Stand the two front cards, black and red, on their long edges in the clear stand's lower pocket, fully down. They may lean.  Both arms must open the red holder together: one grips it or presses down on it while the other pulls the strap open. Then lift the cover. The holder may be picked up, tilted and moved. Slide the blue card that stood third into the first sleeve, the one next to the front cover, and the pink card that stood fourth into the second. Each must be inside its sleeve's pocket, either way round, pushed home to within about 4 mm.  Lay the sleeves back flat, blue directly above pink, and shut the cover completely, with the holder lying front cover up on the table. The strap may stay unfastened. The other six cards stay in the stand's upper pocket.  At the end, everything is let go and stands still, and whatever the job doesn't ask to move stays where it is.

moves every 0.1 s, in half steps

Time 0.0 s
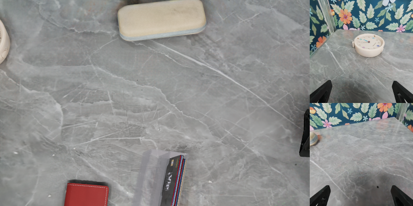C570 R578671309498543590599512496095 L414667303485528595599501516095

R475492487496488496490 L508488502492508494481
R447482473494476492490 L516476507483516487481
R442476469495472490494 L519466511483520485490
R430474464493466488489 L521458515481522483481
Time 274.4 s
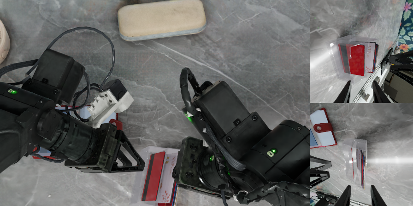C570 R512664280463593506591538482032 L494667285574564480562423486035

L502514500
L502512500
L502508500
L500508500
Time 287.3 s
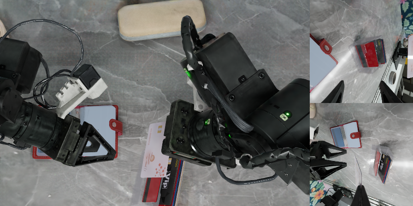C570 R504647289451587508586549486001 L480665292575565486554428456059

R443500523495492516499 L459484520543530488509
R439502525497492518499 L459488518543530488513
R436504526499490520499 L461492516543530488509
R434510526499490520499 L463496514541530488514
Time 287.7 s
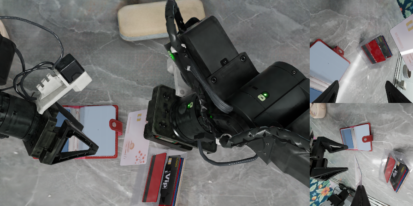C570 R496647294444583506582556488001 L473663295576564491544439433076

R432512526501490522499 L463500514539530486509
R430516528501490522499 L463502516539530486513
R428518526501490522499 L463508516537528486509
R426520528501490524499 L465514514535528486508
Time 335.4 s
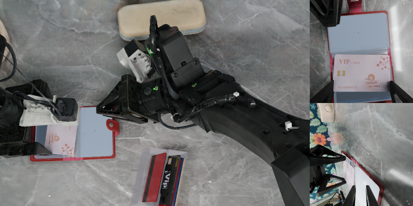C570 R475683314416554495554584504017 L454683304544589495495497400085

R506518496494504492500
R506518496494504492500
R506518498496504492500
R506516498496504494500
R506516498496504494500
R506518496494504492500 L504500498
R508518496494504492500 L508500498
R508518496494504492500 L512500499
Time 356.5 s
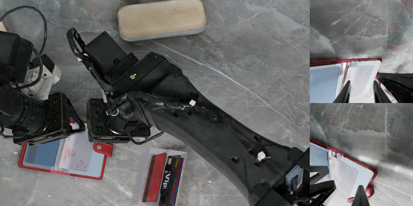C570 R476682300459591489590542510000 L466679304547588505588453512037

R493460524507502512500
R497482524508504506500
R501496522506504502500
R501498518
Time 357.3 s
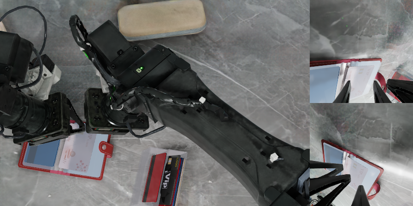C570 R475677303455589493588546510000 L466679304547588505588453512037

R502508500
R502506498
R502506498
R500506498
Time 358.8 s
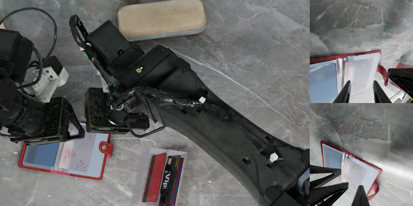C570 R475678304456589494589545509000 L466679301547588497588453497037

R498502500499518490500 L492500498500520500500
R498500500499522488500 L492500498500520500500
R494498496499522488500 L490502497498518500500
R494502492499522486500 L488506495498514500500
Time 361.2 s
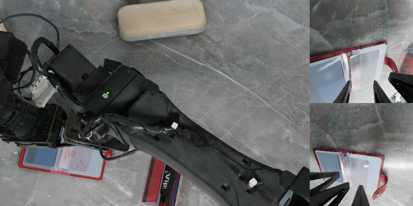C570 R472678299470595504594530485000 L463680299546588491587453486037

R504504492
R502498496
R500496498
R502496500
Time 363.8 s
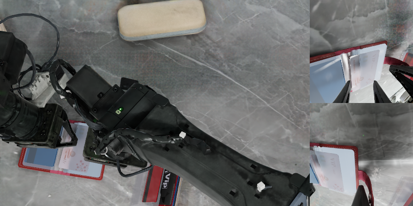C570 R480684293477597500596523485000 L463680299546588491587453486037

R503494516
R503492516
R501490516
R503492516
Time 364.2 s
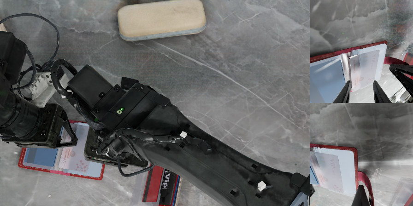C570 R480684293476597501596523485000 L463680299546588491587453486037

R501492514
R501496510
R500498504
hold
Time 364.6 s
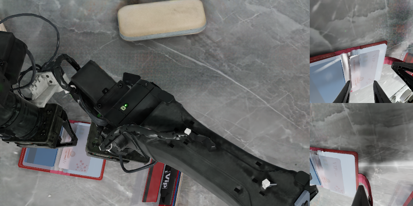C570 R481683295476597502596524486000 L463680299546588491587453486037

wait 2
R500506498
R500510500
R500516500
R500520500
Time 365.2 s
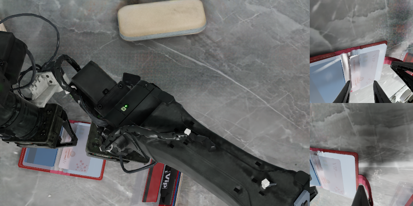C570 R481684295475597503596525486000 L463680299546588491587453486037

R500524500
R502526500
R500528500
R502530500
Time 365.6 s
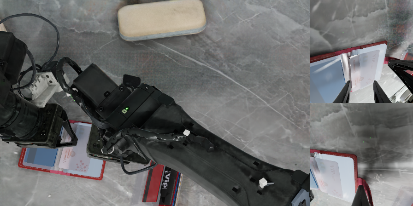C570 R481686295475597503596526486000 L463680299546588491587453486037

R502526500
R502524500
R502522500
R504522498
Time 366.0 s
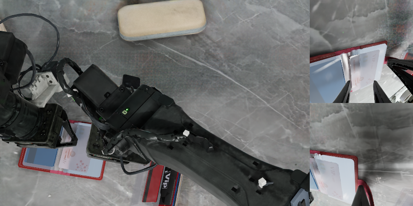C570 R480686295474596504596526486000 L463680299546588491587453486037

R504522498496500496500
R504522498496500496500
R504522498496500496500
R504520498
R504520496
R502518496
R502512498
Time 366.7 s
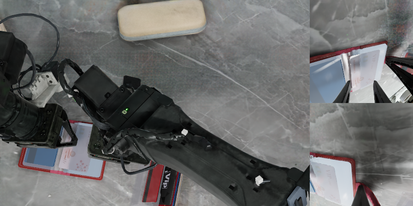C570 R481688295475597503596525486000 L463680299546588491587453486037

R502508498
R500506498
R500506498
R500506498
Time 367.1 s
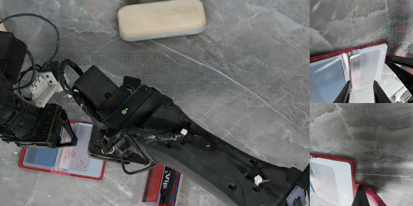C570 R481688295475597503596525486000 L463680299546588491587453486037

R500504498
R500506498
R500504498
R500504498
R500504498
R500504498
R500504498
R500504498 L500504500
R500504498 L502508500
R500504498 L502510500
R502504500 L502512502
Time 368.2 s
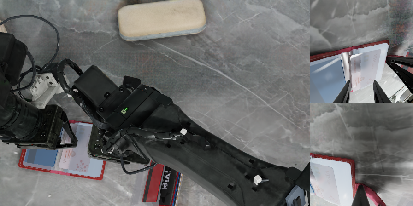C570 R481688295475597502596525486000 L463680298546588490587453486037

R502504500 L502514502
R502504500 L504516504
R500504498 L504512504
L504508506
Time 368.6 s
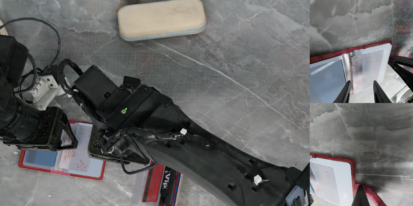C570 R481688295475597502596525486000 L462682298546588490587453486037

R500504498 L504506506
R502504500 L504504504
L504504504
L502504504
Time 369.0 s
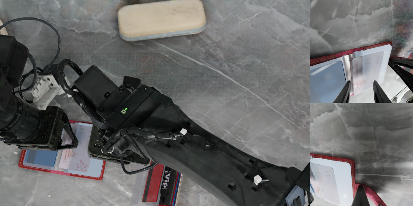C570 R481688295475597502596525486000 L463682298546588491587453486037

L502504502
hold
hold
hold
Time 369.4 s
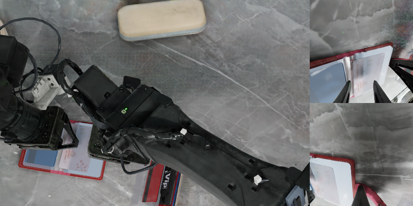C570 R481688295475597502596525486000 L463682299546588491587453486037

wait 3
R500504498 L502500500
L506502498
L508502498
L510502499
L514500499
L516500497
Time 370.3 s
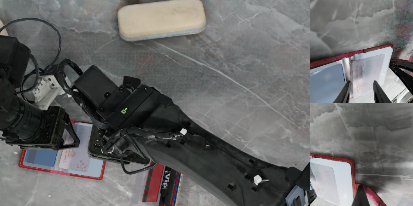C570 R481688295475597502596525486000 L463683299546588491587453487037

R502504500 L516500497
R502504500 L516500497
R500504498 L512498499
R500504498 L510498501
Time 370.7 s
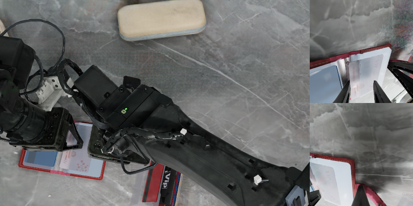C570 R481688295475597502596525486000 L465683298546588491587453488037

L508498500
R502504500 L508498500
L508498500
L508498500
L506498500
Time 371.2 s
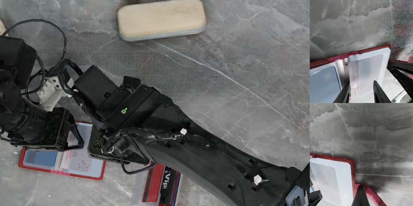C570 R481688295475597502596525486000 L465683298546588491587453487037

R500504498 L504498500
R500504498
hold
R502504500
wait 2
L502498500
L506496500
L510496499
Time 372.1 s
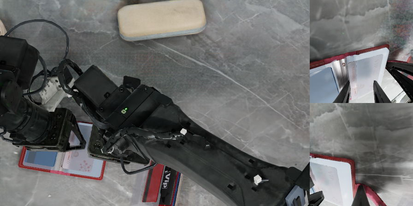C570 R481688295475597502596525486000 L466683298546588491587453487037

R500504498 L512496499
L514496499
L514496499
L508496500
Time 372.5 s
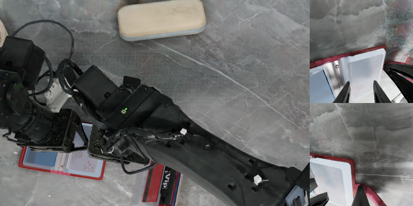C570 R481688295475597502596525486000 L468683298546588491587453486037

L504496500
R502504500 L502494500
L502496500
L502496500
L502496500
R500504498 L500496500
L500496500
L500496500
L500496500
R502504498 L500496500
R502504498 L500496500
R502504498 L500496500
L490490501
L482484505
L472464506
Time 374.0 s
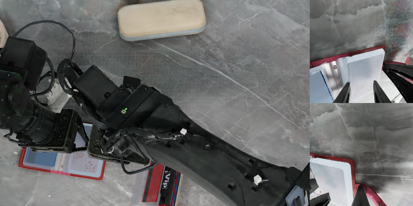C570 R481688295475597502596525486000 L468683297546588490587453487037

R500504498 L466444506
L439446515501500490500
L419456519501500480500
L405478517497500474495
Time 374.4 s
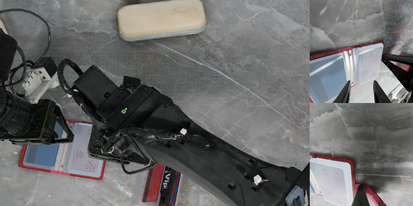C570 R481688295475597502596525486000 L459676300551585492585448488035

R502504500 L405492513494502472495
L440502505493506476500
L450512499491510475500
L454512495489510477500
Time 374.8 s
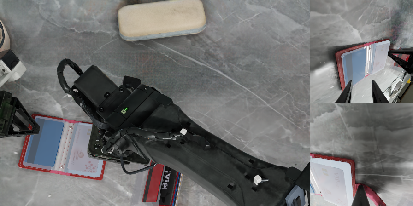C570 R481688295475597502596525486000 L447675303561579492578439489032

L452508501491508477500
L460510498493504482500
L469518490491504485500
L480524491491504487500
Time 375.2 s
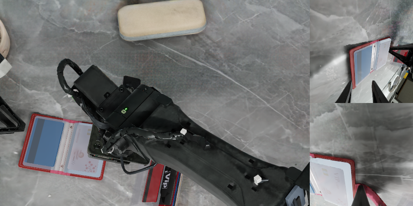C570 R481688295475597502596525486000 L441675304566575492574434489032

L484528495493504490500
L486530493492502492500
L488530493492500494500
L492530494494500496500
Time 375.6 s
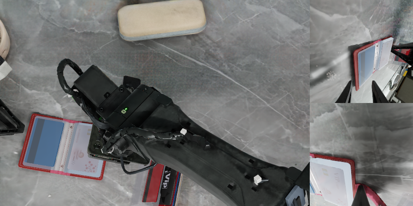C570 R481688295475597502596525486000 L440678304568573490572432488032

R500504498 L494534494492500496500
R500504498 L494538494492500496500
R500504498 L494538492492500496500
L494532492492500496500
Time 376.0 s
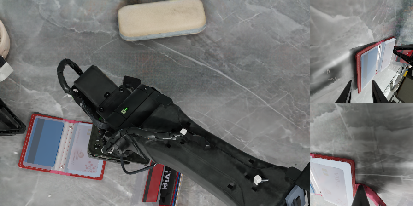C570 R481688295475597502596525486000 L440680304568573490572431487032

L494526492492500496500
L494524492492500496500
L492524492492500496500
L492524492492500496500
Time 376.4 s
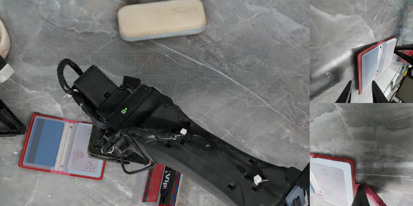C570 R481688295475597502596525486000 L440681304568572489571431488032

R502504500 L494520494492500498500
R502504500 L496508496
hold
R500504498 L500492500
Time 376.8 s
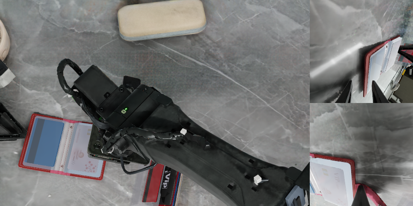C570 R481688295475597502596525486000 L440683303569571487570430490032

L500492500
L500494502
R502504498 L500496502
hold
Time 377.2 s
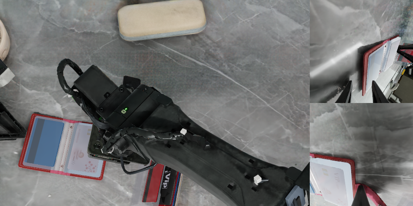C570 R481688295475597502596525486000 L440683303569571487570430490032

hold
R502504498
R502504498
L508502498
L518504497
R502504498 L528504496
R502504498 L532504494
L538498494
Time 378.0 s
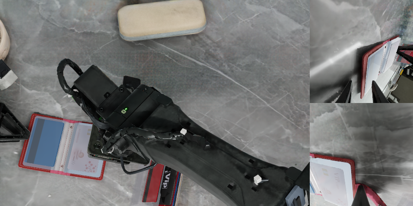C570 R481688295475597502596525486000 L442684302570570487570429492032

L540496496
R502504498 L534486498506500502500
R502504498 L528476500506500504500
R502504498 L524466501506498504500
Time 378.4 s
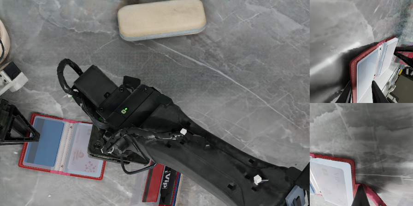C570 R481688295475597502596525486000 L446683301570570486570429492032

R502504498 L524456501508498502500
R502504498 L526454499506500502500
L528454498
L524464495
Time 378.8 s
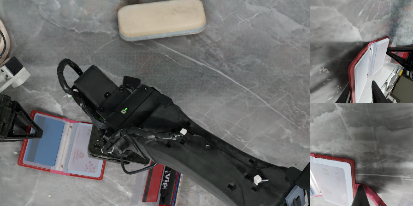C570 R481688295475597502596525486000 L449679302569571487570430491032

L518472497
R500504498 L512476499
R502504498 L510478501
L510478501
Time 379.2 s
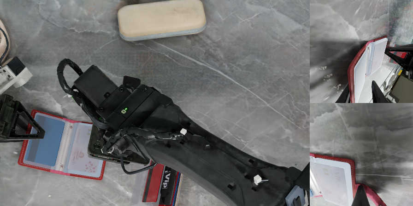C570 R481688295475597502596525486000 L449678301569571486571430492032

L508478500
R500504498 L508480500
L506488498
L504498498
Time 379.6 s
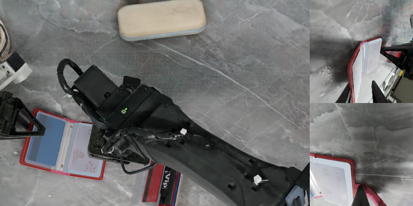C570 R481688295475597502596525486000 L450675302569571488571430490032

L502504496
R502504498 L500506496
L500506498
R502504498 L500504498
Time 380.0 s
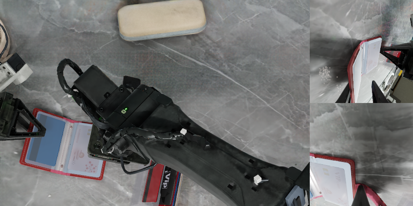C570 R481688295475597502596525486000 L450675301569571488571430491032

hold
R502504498
R502504498
hold
R502504498 L508492500
R502504498 L520482499
R502504498 L530476498
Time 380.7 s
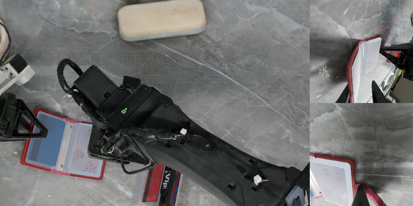C570 R481688295475597502596525486000 L452675301569571487571430491032

R502504498 L534470496
R502504498 L536472496
L542480494
L544490497
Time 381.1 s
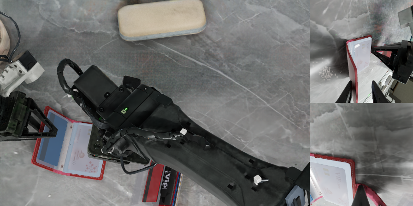C570 R481688295475597502596525486000 L457670300568572488571430490032

L542500496
R502504498 L534506498
R502504498 L528514500
R502504498 L522520499
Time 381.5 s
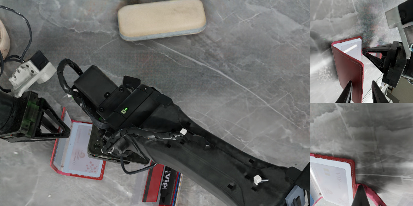C570 R481688295475597502596525486000 L463668299571570488569428491032

L516524501
R502504498 L508526502502500506500
L502528502502500508500
L500532502501498510500
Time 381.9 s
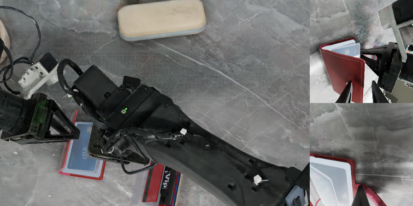C570 R481688295475597502596525486000 L467668298573567488567426491032

R502504498 L500534504501498512500
R502504498 L496532504501500512500
R502504498 L490532505501500514500
R502504498 L484530505501500514500
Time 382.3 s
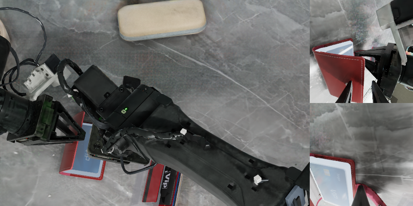C570 R481688295475597502596525486000 L469669298573567488566426491032

R502504498 L484530505501498514500
R502504498 L484530505501500514500
R502504498 L482530505501500514500
R502504498 L480528505501500514500
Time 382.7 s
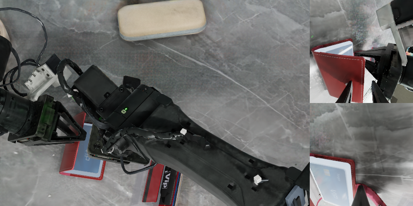C570 R481688295475597502596525486000 L469669298573567488566426491031

R502504498 L482526505501500512500
R502504498 L484526503501500512500
R502504498 L486524501499500512500
R502504498 L486524501499500510500
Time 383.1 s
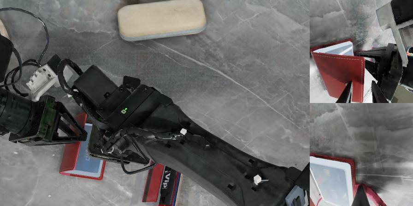C570 R481688296475597502596525486000 L470669298573567488567426490031

R502504498 L484522501499500510500
R502504498 L484522501499500510500
R502504498 L484522501499500510500
R502504498 L484522503499500510500
R502504498 L484522503499500510500
R502504498 L484522503499500510500
L484522501499500510500
R502504498 L484522501499500510500
R502504498 L496520500499500510495
R502504498 L508518498499500510495
R502504498 L516522497499500510492
R502504498 L516522499500498508494
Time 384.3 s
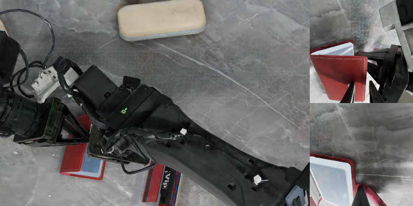C570 R481688296475597502596525486000 L472671298571569487569428489022

R502504498 L512524499500498506489
R502504498 L512522499500498502492
R502504498 L508524500498496500490
R502504498 L510524501498498498494
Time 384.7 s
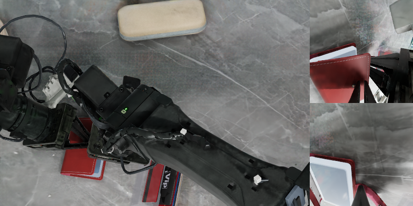C570 R481688296475597502596525486000 L474676297568572488571431488005

R502504498 L508524500496498498492
R502504498 L512524499
R502504498 L510520499496498496500
R502504498 L506518500496498496500
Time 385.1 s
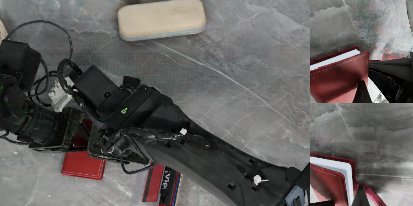C570 R481688296475597502596525486000 L475680297567573488572432488000

R502504498 L504516500496498496500
R502504498 L504510500496498494500
R502504498 L508508498494498492500
R502504498 L508512498494498492500
